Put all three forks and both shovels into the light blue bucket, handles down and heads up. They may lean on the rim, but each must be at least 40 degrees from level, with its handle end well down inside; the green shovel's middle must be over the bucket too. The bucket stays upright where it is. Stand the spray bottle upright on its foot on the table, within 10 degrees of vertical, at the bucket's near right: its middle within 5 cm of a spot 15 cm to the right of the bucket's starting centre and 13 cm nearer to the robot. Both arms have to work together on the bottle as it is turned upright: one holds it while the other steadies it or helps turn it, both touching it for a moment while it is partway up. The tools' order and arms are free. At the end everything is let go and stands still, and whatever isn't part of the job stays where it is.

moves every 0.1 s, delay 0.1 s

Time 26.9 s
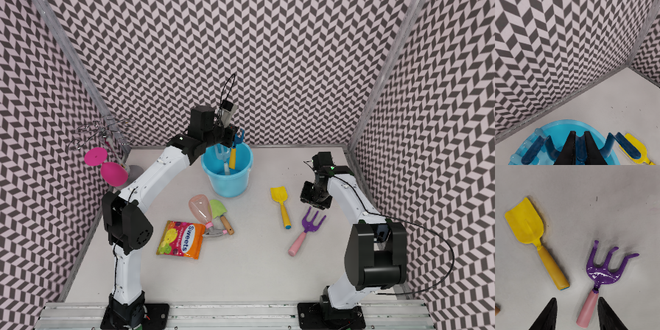C550 R557694362491597521591517462036 L490645411553540575582499443009

R516521484482514496495 L505535516507501497492
R515521483482514496494 L505534515507501497492
R514519483482513497495 L504528515508501496492
R513517483483512497500 L503523514508501496492
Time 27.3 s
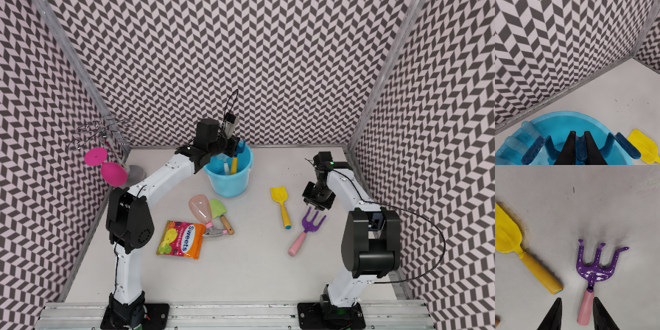C550 R561698361494599510585510449028 L491660413553541574582499443009

R512515483485510496500 L503519513508501496492
R509512483488507496500 L502510512508501496492
R506510484490505497500 L502507511508501496492
R505508486491503497500 L501507510508501496492
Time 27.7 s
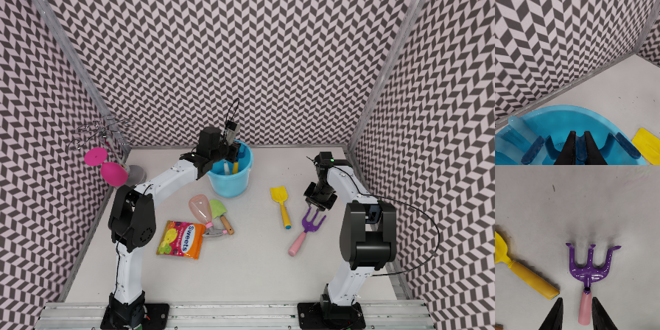C550 R563700360495600504581507442028 L491666413553540575582499443009

R505508487492502497500 L501508510507501497492
R504508487492501497500 L501510509506501497492
R504508487492501497500 L500510509505501498492
R504507489493500497500 L500510508505501498492
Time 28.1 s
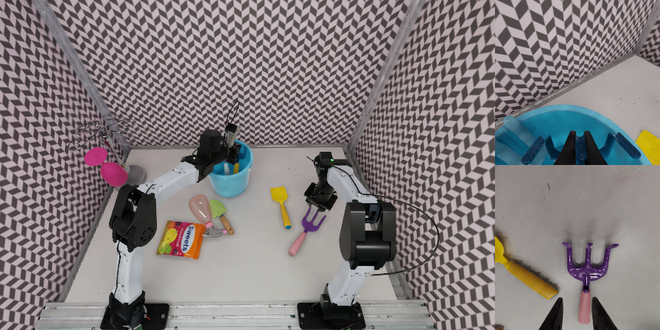C550 R563701359496600501580504440028 L491669414553539575582499443009

R503504492496500498500 L500509508505501498492
R501502495 L500510508505501498492
R500500497 L500507508505501498492
R500500498 L500505507505501498492
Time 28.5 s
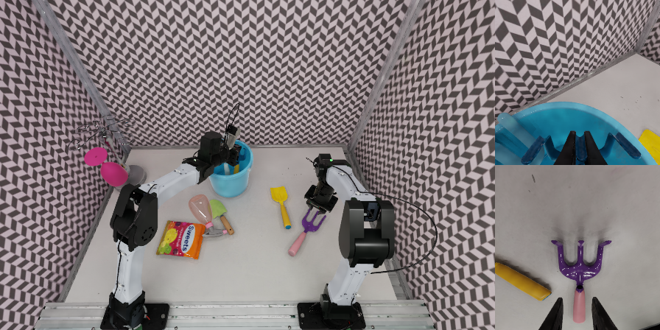C550 R564702358498600498580501440028 L491671414553539575582499443009

R499500498 L499502507505501498492
L499502507505501498492
L499501507505501498492
L499502507505501498492
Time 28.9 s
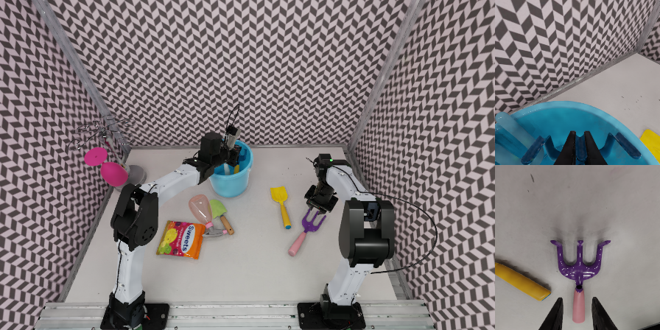C550 R564702357498600498580500440028 L491671414553538576582499443009

L500501506504501498492
L501499504504501498492
L502496502503501498492
L502496501
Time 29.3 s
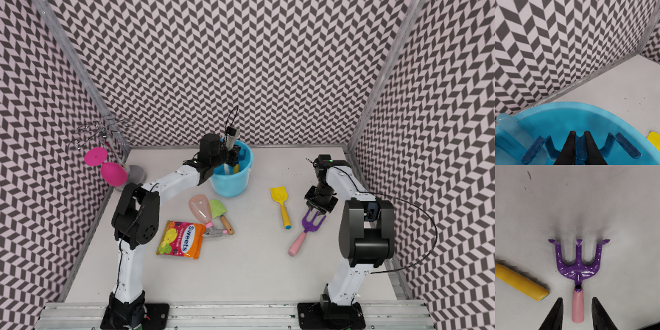C550 R564703357498600497580500440028 L491673416554535576582500442009

L502497501
L501498500
hold
hold
